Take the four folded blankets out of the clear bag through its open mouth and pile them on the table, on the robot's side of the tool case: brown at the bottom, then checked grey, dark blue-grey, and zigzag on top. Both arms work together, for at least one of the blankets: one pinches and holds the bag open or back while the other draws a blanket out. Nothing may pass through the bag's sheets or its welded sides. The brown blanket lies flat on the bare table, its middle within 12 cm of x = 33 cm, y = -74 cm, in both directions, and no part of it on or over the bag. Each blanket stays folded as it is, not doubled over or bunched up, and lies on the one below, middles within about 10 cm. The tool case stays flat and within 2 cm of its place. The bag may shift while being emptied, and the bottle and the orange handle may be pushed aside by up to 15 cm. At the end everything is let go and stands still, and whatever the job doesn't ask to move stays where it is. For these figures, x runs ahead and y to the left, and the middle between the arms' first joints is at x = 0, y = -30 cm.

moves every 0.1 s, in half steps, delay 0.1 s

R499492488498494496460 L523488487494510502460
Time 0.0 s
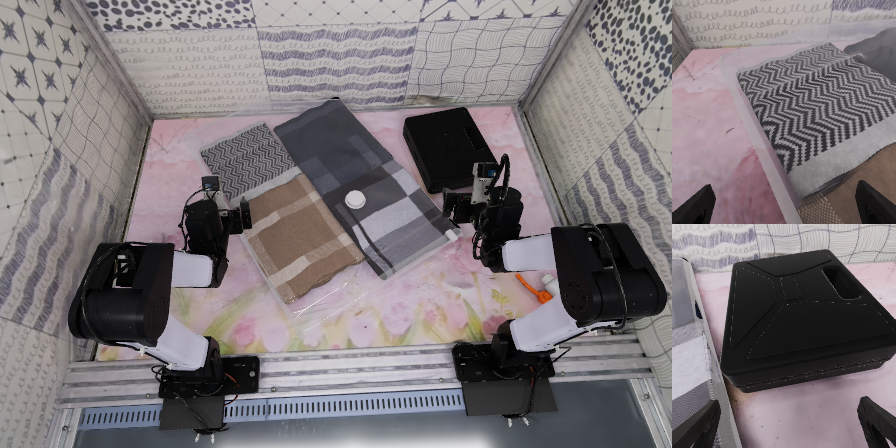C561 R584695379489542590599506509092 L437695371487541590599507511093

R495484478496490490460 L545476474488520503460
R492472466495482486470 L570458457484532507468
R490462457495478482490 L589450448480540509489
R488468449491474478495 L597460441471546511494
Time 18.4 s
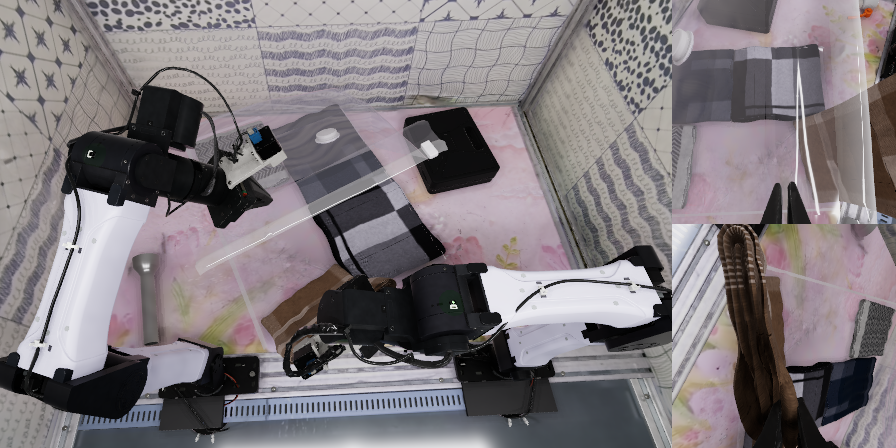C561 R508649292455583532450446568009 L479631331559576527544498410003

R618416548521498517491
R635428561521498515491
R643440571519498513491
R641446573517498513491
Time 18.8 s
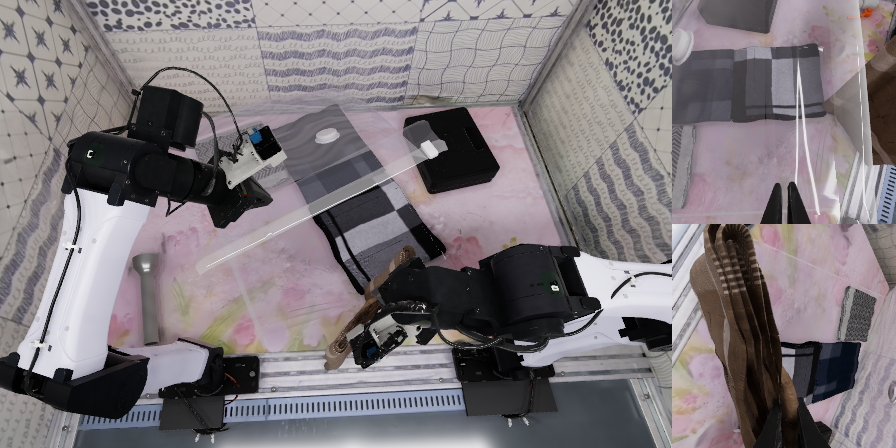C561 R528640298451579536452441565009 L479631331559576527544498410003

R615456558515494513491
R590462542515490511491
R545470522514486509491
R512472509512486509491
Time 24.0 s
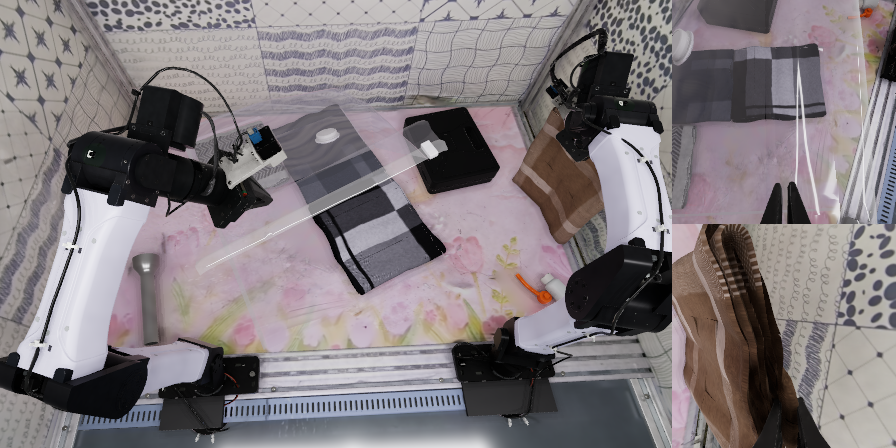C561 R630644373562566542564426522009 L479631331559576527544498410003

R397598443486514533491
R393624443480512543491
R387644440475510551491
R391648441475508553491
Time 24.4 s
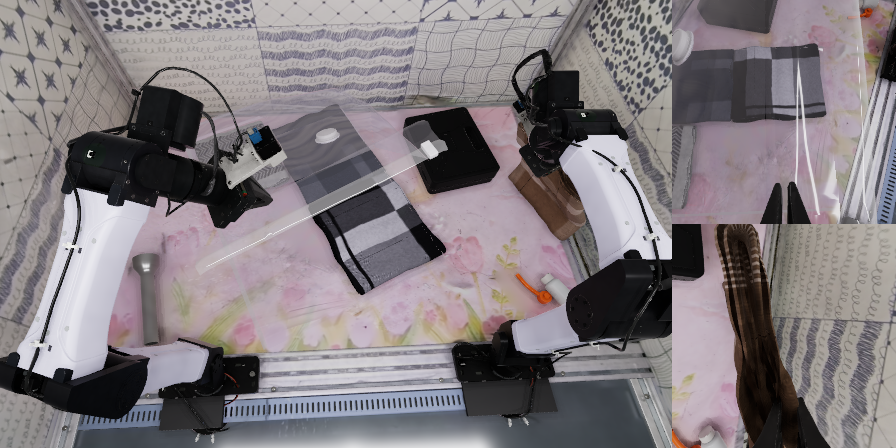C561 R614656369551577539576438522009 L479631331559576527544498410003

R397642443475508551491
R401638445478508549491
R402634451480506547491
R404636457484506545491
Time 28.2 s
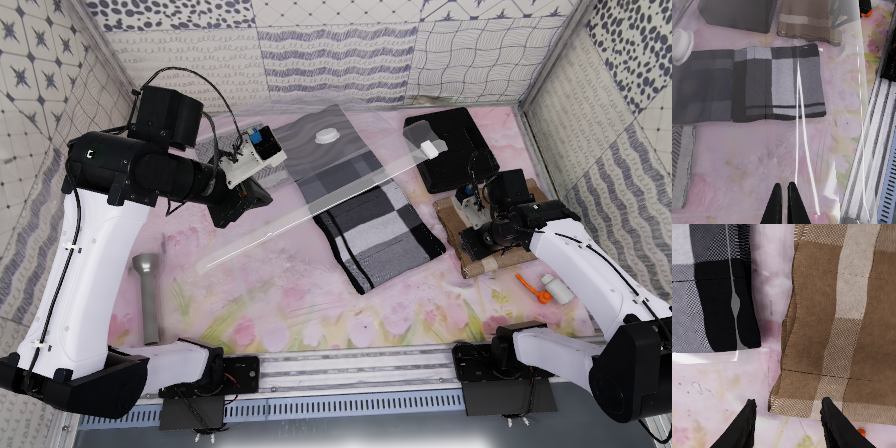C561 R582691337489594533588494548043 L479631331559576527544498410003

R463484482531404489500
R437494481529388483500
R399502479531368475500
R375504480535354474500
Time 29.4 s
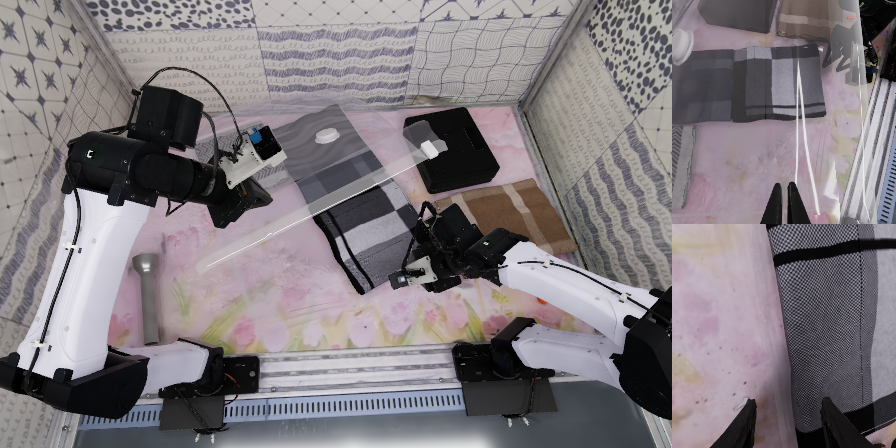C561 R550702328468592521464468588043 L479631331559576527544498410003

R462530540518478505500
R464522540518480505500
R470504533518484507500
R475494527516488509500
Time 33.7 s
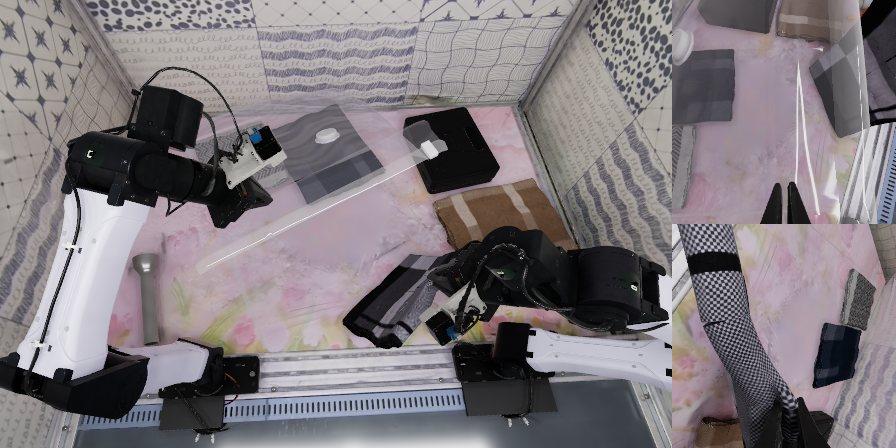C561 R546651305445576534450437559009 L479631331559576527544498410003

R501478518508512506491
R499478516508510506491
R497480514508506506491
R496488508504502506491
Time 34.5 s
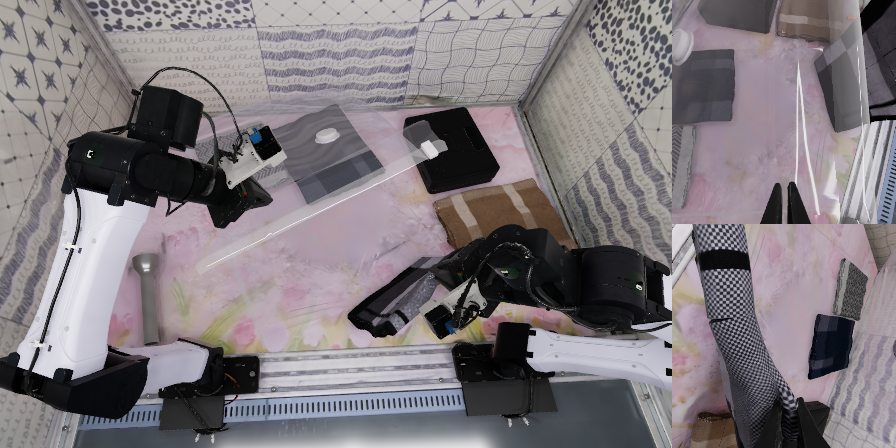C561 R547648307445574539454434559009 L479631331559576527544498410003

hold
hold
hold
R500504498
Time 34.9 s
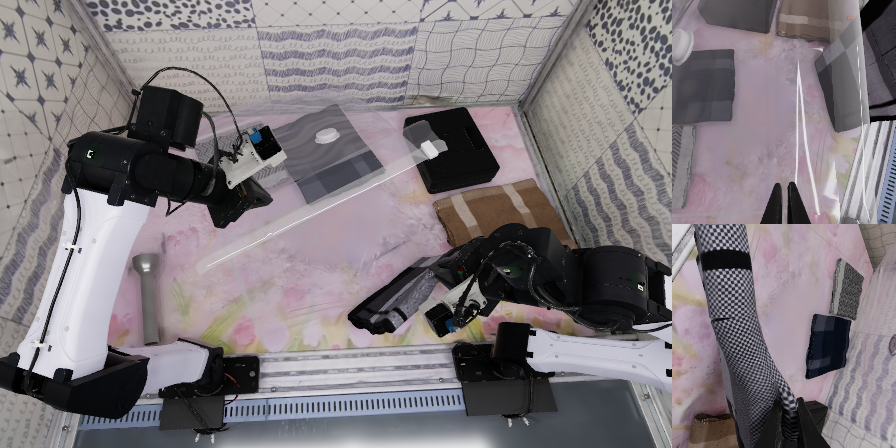C561 R546648307444573540455433559009 L479631331559576527544498410003

R500504498
R500504498
R500504498
R500504498
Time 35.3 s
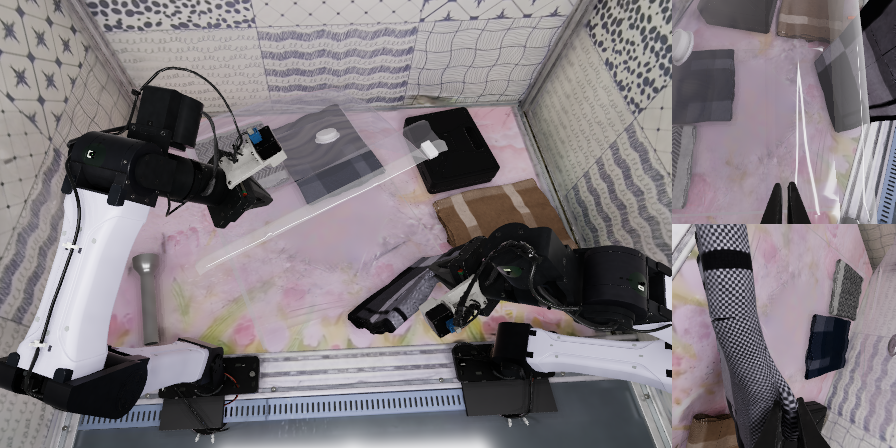C561 R546648307444573540455433558009 L479631331559576527544498410003

R519490515500508498491
R539478530502516500491
R562460549504524500491
R575444554506526500491
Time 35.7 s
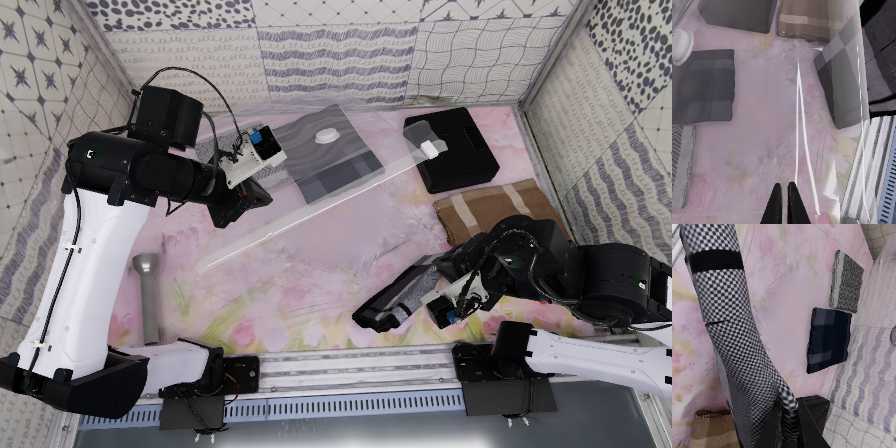C561 R551646313447572545461432563009 L479631331559576527544498410003

R584440552506528500491
R582444546504524498491
R582456536502524498491
R583462528500524500491
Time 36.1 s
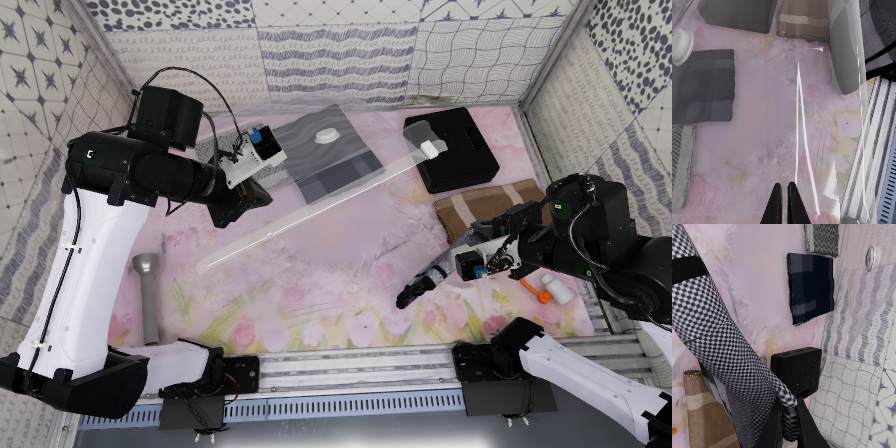C561 R568636325461568562480428567009 L479631331559576527544498410003

R589466518500532500491
R597464513502540502491
R601468513504548502491
R607474517504554502491
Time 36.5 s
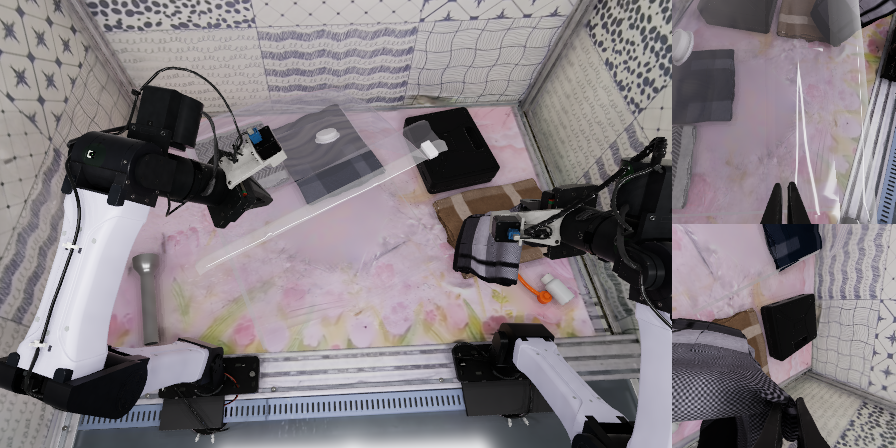C561 R588630330484566573502426567009 L479631331559576527544498410003

R607486531502554502491
R608492545504554502491
R621492574506564500491
R640490595510576498491
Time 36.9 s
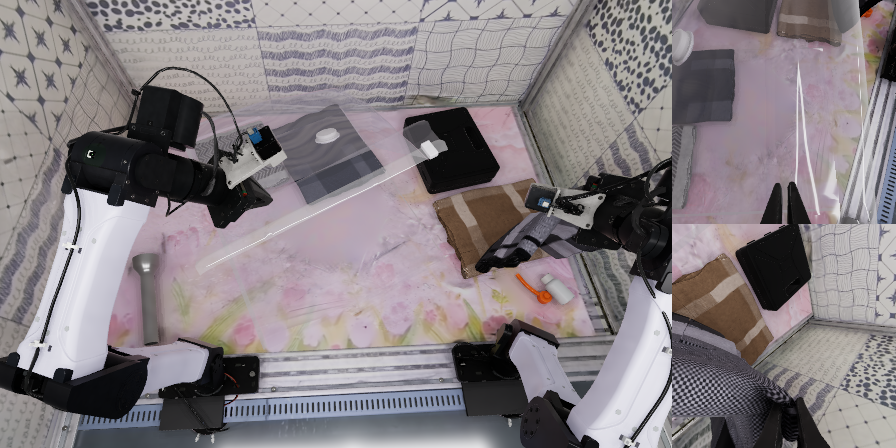C561 R605629335507566575522426564009 L479631331559576527544498410003

R659494616510592496491
R670494628512600495491
R668490630514602493491
R666472624519604489491
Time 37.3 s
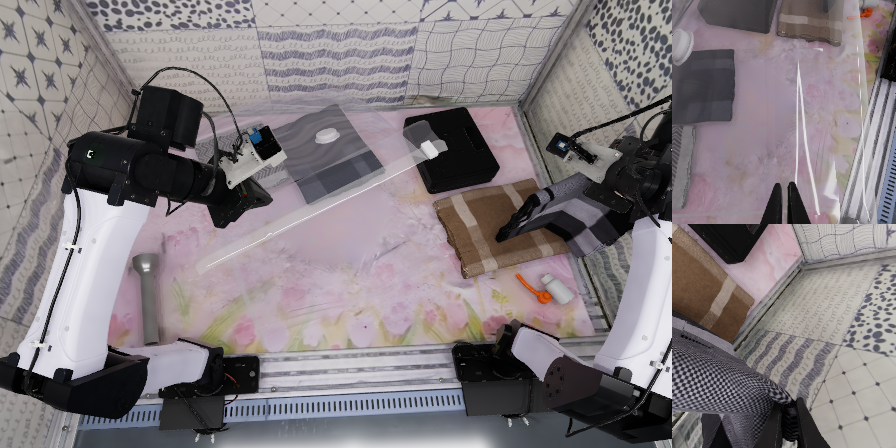C561 R627636355535570562546429554009 L479631331559576527544498410003

R645458605521596485491
R626458588521588485491
R589468556517568487491
R564476533515552489491
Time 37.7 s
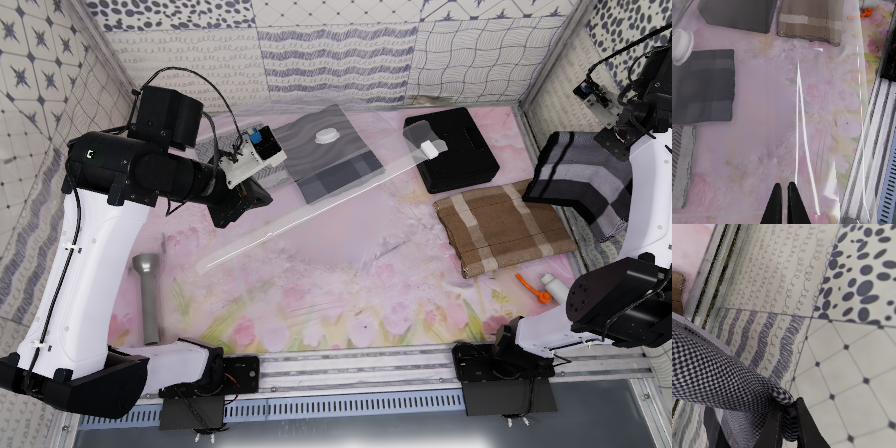C561 R647635374560566545559425530009 L479631331559576527544498410003

R522490503510534492491
R492498490508522494491
R461512484506516496491
R443524477504512498491
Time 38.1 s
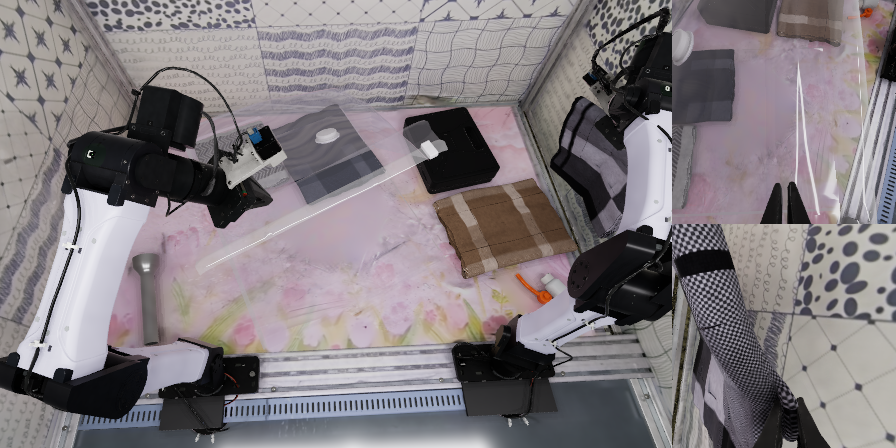C561 R647638375565565540561424523009 L479631331559576527544498410003

R424520466504512500491
R414512460506512502491
R406516453506514506491
R404530449502514510491
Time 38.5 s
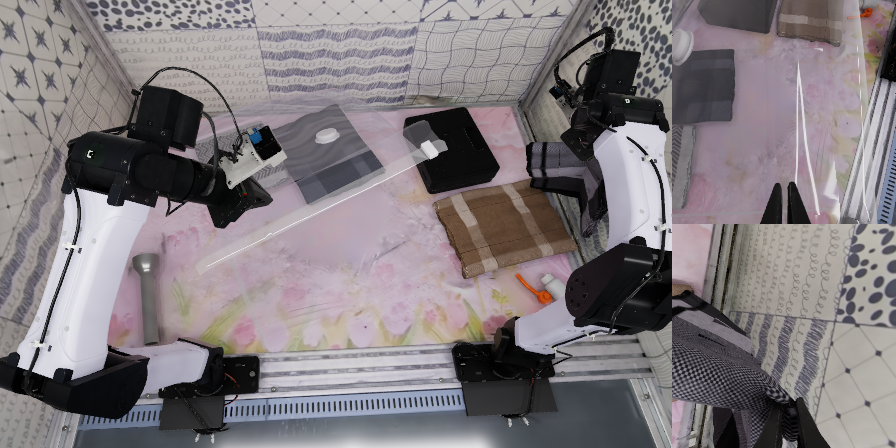C561 R632643373562567541564427524009 L479631331559576527544498410003

R409554445495516520491
R413572446489516527491
R415588444486516537491
R411600444484514543491
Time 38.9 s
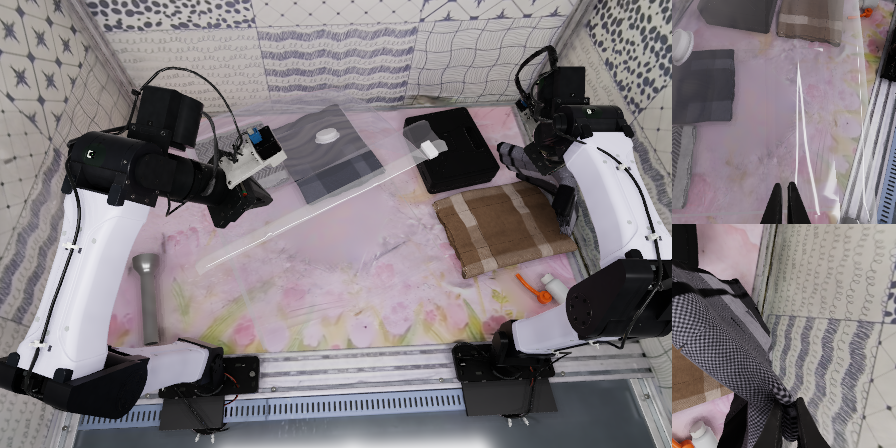C561 R616652369554575538573436524009 L479631331559576527544498410003

R411606446482510547491
R410606450482508547491
R414604452484508545491
R414604456486508543491
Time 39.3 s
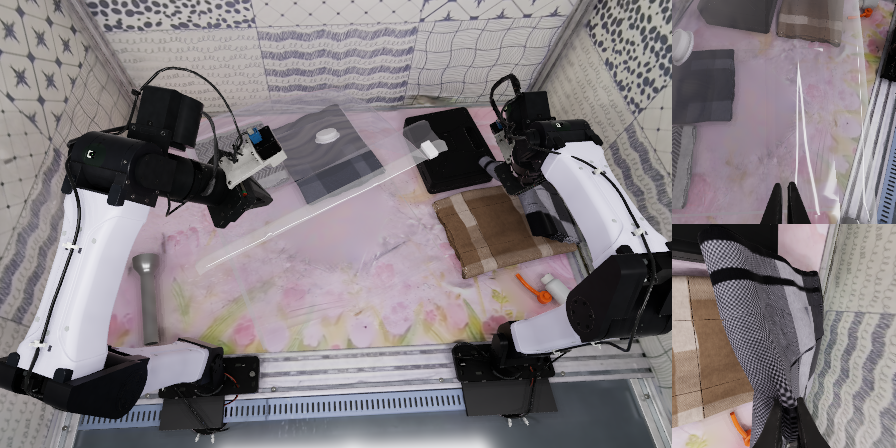C561 R603670363536588530586456527009 L479631331559576527544498410003

R416602462488508541491
R416600466488508541491
R419596470490506540491
R423594474488506539491
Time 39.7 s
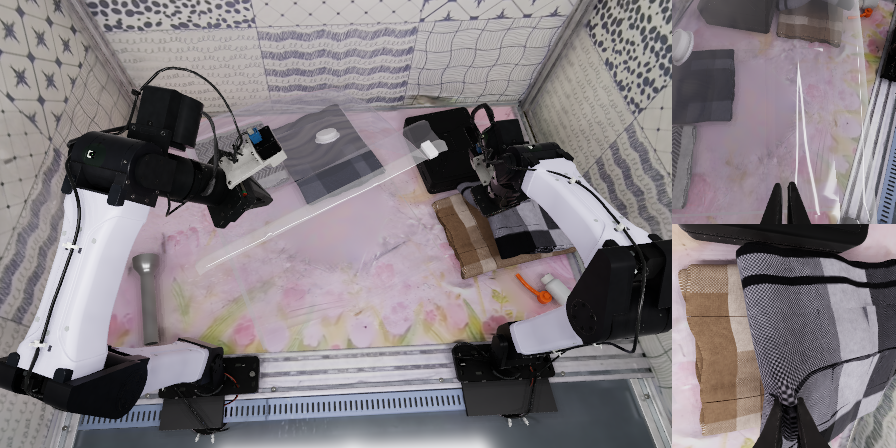C561 R592685358519595525593474527009 L479631331559576527544498410003

R433582477488504533491
R443570481489504529491
R459548484491502520491
R475528485491502512491
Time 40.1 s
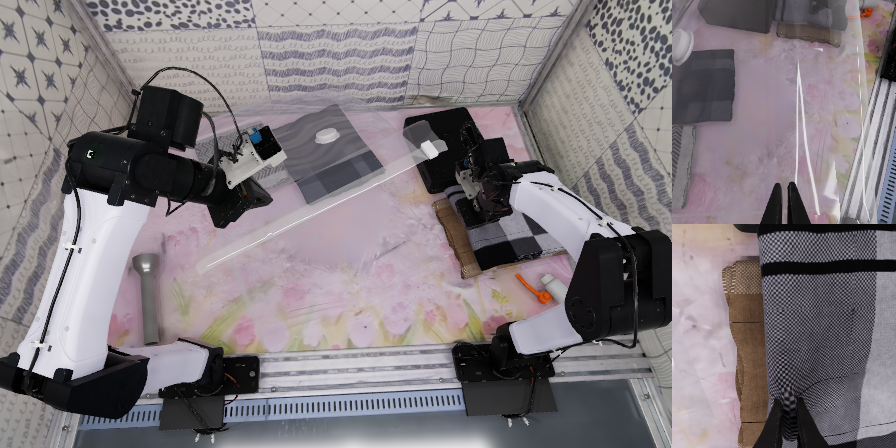C561 R584695357505597523596489526009 L479631331559576527544498410003

R483518485492502506491
R489516481490502502491
R491516480488500501491
R493516478488500499491
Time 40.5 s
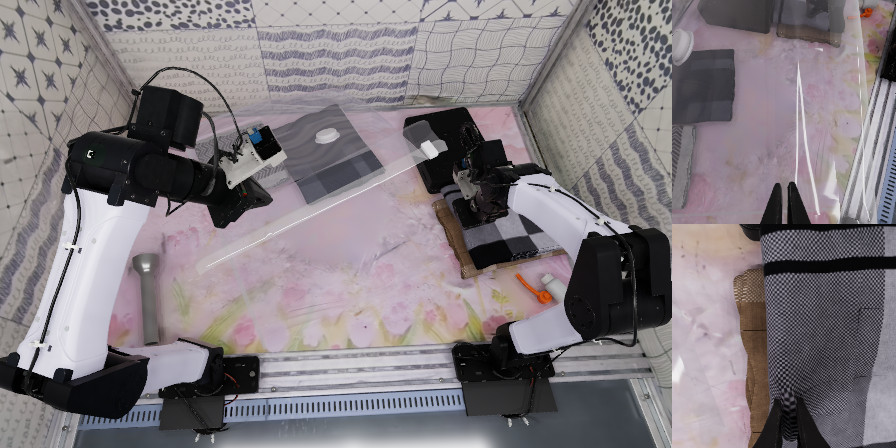C561 R583696358503597525596491525009 L479631331559576527544498410003

R495516478488500499491
R497512480490500500491
R501510482492502500491
R503506486492502500491
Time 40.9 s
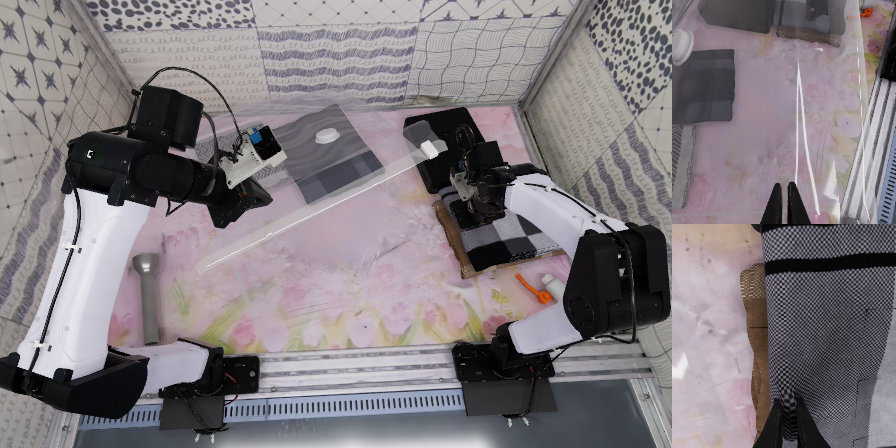C561 R582697356502597522596492526009 L479631331559576527544498410003

R504504490
R504502494
R504498498
R504496502
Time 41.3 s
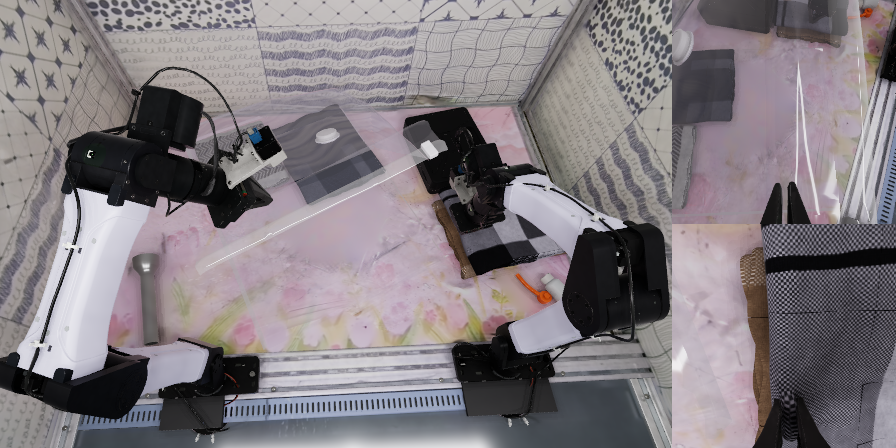C561 R582698354502598519596493526009 L479631331559576527544498410003

R502496504
R502496504
R502496504
R502496504
R502496504
R500496504
R500496504
R500496504
R498476498502498504535
R494454490500494510535
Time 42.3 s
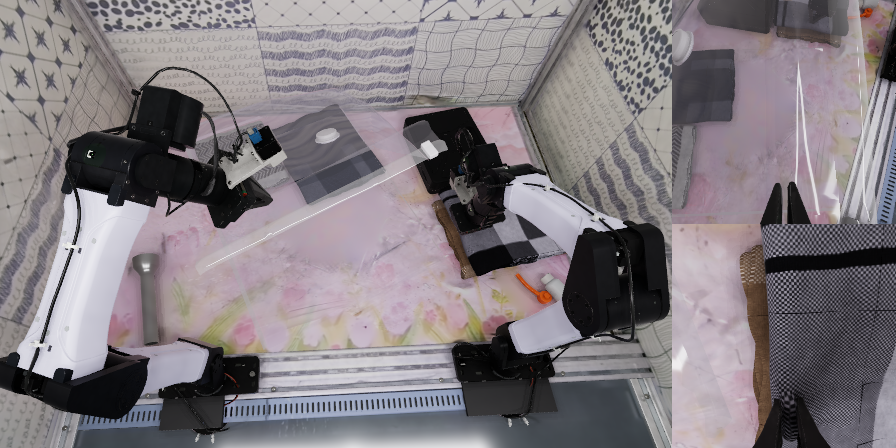C561 R582698354503598518596493526017 L479631331559576527544498410003

R491436482499490512526
R489426475501488514500
R492438460506478508500
R495454448510470504500
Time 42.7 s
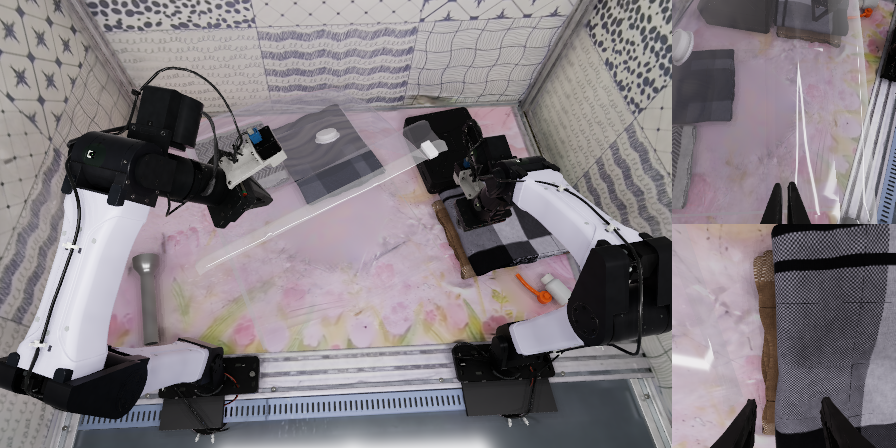C561 R581688352497598519596497528043 L479631331559576527544498410003

R497468436520456499500
R498480426526444497500
R495490432532434494500
R493490448538426494500
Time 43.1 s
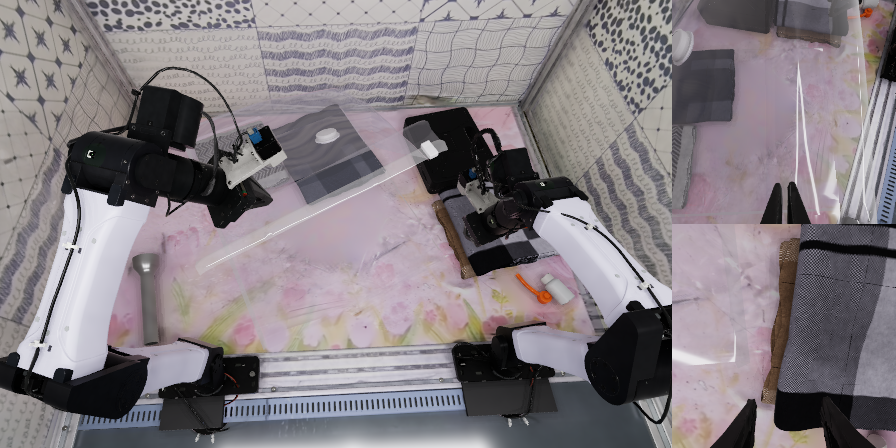C561 R582683340492595530588493547043 L479631331559576527544498410003

R482494467541418490500
R471498481541410488500
R438502491547390482500
R412504492555374479500
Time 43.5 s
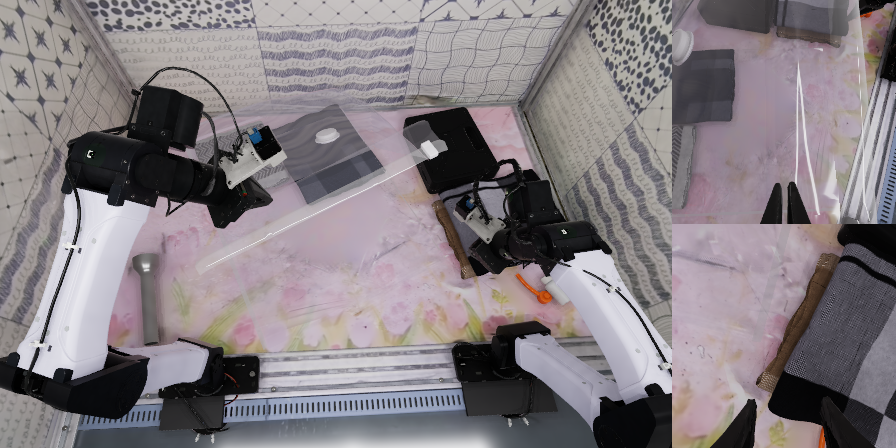C561 R580683334483589542564478574043 L479631331559576527544498410003

R380504492563358475500
R362500493569350475500
R354498499571356475500
R352496503571368479500
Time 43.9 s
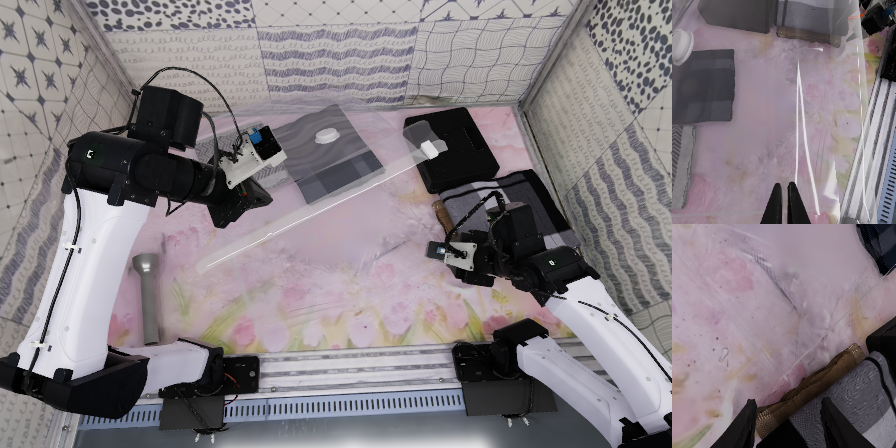C561 R561685330460581543499452588043 L479631331559576527544498410003

R362498505563398487500
R375498510554426495500
R392500539548462502500
R405500569542486508500
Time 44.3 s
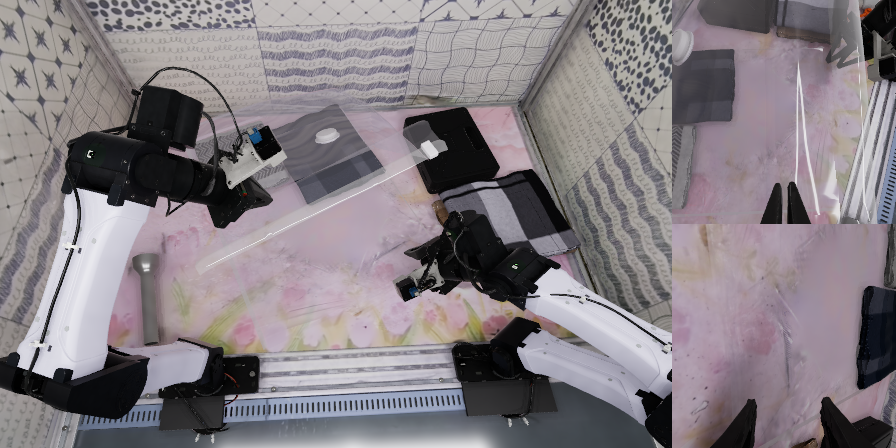C561 R542689328447576537457438566043 L479631331559576527544498410003

R410506622539504514500
R410506656537512518500
R409498692539514522500
R403478720545514526500
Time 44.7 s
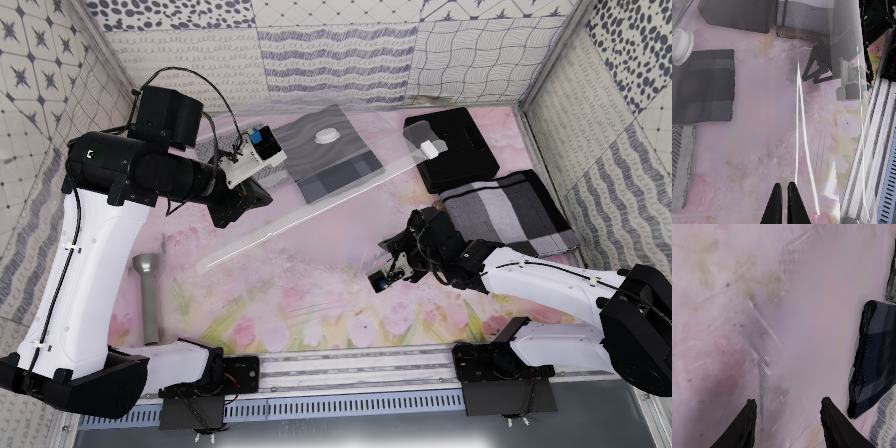C561 R531700344450576542458436564043 L479631331559576527544498410003

R407468722545512528500
R416474706541508526500
R432480661533504520500
R444488625525500515500
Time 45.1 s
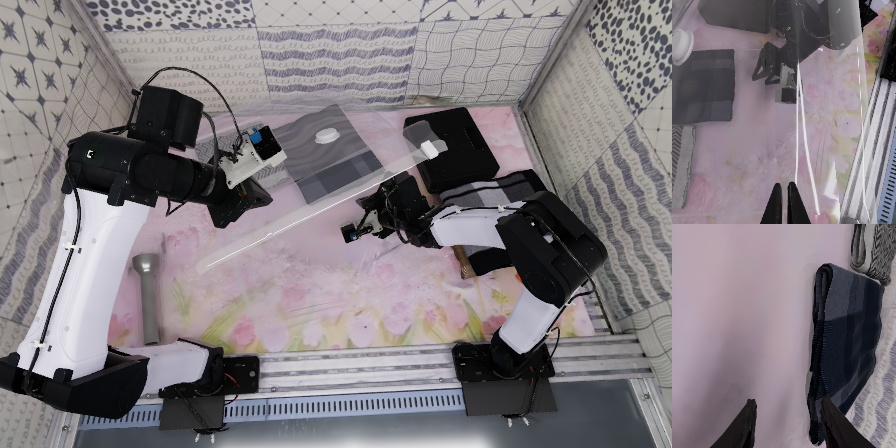C561 R519703376448565556469425558043 L479631331559576527544498410003

R452496586520496509500
R457502568516494507500
R465508554512494505500
R472510549510496504500
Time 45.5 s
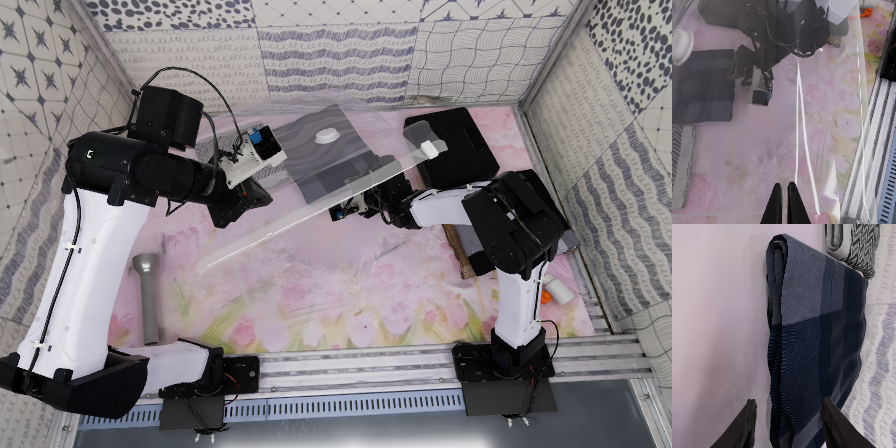C561 R513705387447561559471422555043 L479631331559576527544498410003

R478508541510496504500
R480506535510496504500
R485500525508496504500
R489496517508496504500
